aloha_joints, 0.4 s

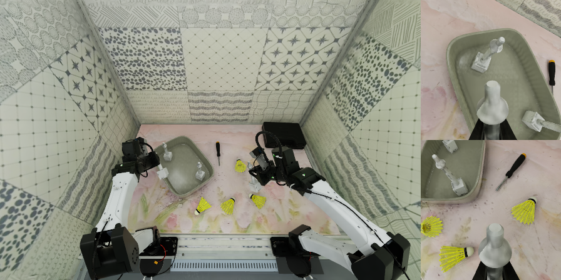R joints 26 61 54 -38 -16 -5, 261 -128 196, 46 54 -70, 65 -75 -14, 15. L joints 11 67 56 -35 16 -15, 337 324 185, 68 -15 -71, 20 -91 37, 15. Camera -108 56 863, 64 1 -77, 0 -100 -1
[0.190, 1.173, 0.972, -0.613, 0.275, -0.269, 0.17, 0.454, 1.070, 0.936, -0.660, -0.288, -0.095, 0.17]

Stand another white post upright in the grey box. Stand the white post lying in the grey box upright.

[0.090, 1.205, 0.795, 0.016, 0.421, -0.115, 0.00, 0.807, 1.267, 0.880, 0.019, -0.095, 0.063, 0.00]
